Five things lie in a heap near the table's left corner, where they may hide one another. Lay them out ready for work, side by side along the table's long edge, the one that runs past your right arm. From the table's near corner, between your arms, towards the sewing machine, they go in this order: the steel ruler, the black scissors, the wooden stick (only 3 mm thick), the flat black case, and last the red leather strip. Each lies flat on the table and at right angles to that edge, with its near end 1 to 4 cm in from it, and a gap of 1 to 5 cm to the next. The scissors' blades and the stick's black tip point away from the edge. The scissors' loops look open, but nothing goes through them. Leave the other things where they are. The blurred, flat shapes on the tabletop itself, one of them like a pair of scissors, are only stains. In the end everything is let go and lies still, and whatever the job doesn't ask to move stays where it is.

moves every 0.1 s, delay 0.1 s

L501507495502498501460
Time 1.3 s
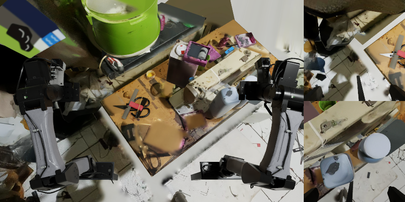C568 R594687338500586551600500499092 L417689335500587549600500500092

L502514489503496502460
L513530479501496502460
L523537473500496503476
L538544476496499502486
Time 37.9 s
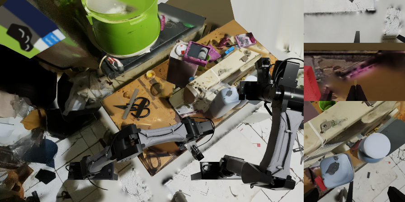C568 R594687338500586551600500499092 L537757301504600503419505442002

L496521496498499505499
L496523497498499506499
L495523498498499506499
L496521498498500505499
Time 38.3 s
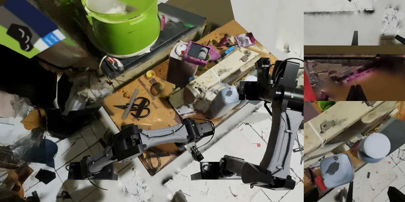C568 R594687338500586551600500499092 L537760300502600502419503441002

L496518498498500504499
L497516498498500504499
L497516498498500504499
L497516498498500504514
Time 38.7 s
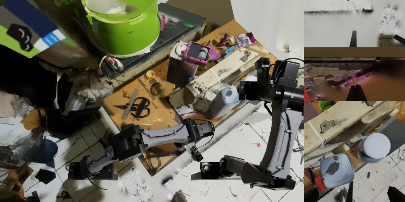C568 R594687338500586551600500499092 L536762300500600502419501441002

L497514499498500503514
L498512499498500503511
L498510499
L498509499
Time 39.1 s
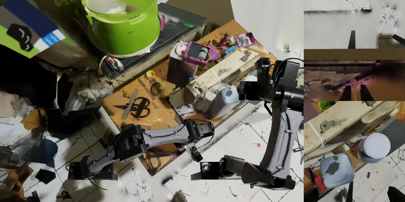C568 R594687338500586551600500499092 L536763299500600501419500441015

L498509499
L494488499
L491468500
L483453509498491501537
L476442518498483498537
L465447530498463495519
L459454543498446491500
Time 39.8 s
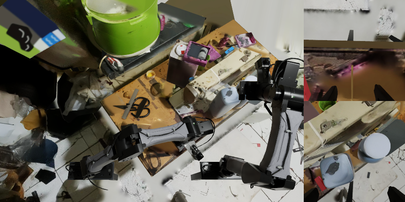C568 R594687338500586551600500499092 L533752302501600500427501432052

L451469544496437493500
L454481541495435493500
L461488538495435493500
L464489537496436492500
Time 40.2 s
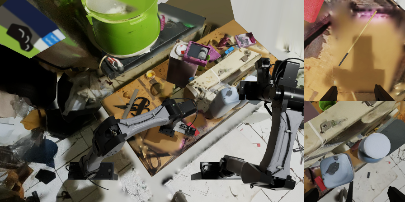C568 R594687338500586551600500499092 L517747314504600498474499403052

L465488537496436491500
L465487538496436491500
L466488538495436491500
L466489538494436492500
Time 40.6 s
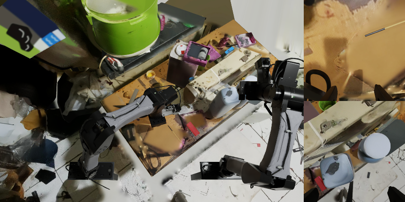C568 R594687338500586551600500499092 L503746324508600496537493407052

L466492537494439492500
L466494537495443493500
L470503532496457495500
L473513528497471497500
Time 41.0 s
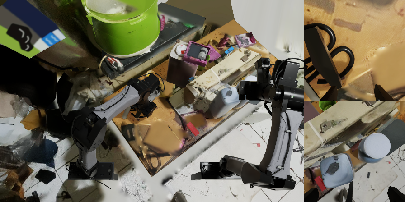C568 R594687338500586551600500499092 L489747335514599495586486451052

L483513519499485498500
L489512512500495498500
L496507508502499499500
L497504506
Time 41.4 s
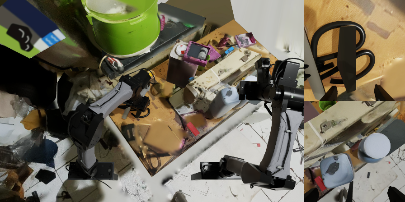C568 R594687338500586551600500499092 L485750339515599495591484461052

L497502507
L497501506
L497502506
L497501506
L497501506
L497501506
L497501506
L497501506
L497502506
L497502504
L498501503
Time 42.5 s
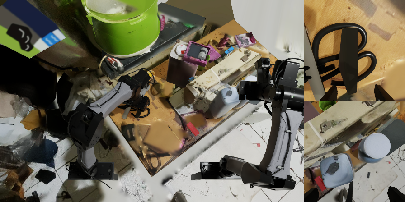C568 R594687338500586551600500499092 L485750340516599496591484462052

L498501501
L498501501
L498501501
L498501501
L498501501
L498501501
hold
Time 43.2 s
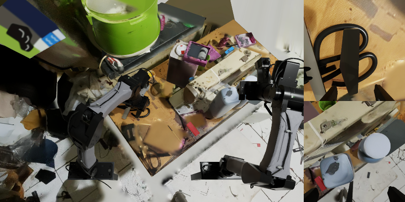C568 R594687338500586551600500499092 L485750340516599496591484461052

hold
hold
hold
L497507500502501506500
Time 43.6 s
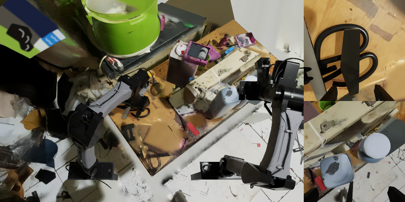C568 R594687338500586551600500499092 L484750340516599496591484461052

L495513501503501511500
L496517499502501512500
L497520497500501510500
L500517496498501507500
L501514496498500505500
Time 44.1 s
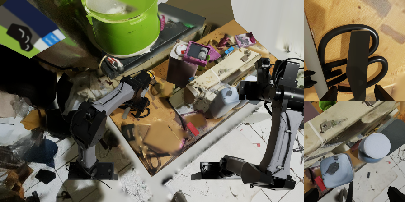C568 R594687338500586551600500499092 L483755340508600497591491460052

L501511496498499504500
L502509497499500504500
L502507497499500503500
L502507497499500503500
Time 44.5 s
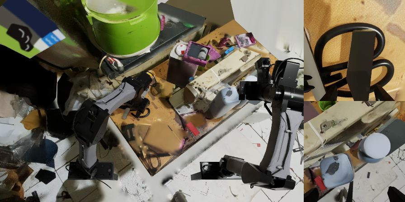C568 R594687338500586551600500499092 L482757340506600495591492460052

L502505497499499503460
L502504497500499503460
L502503498500500503467
L502503498500500502474
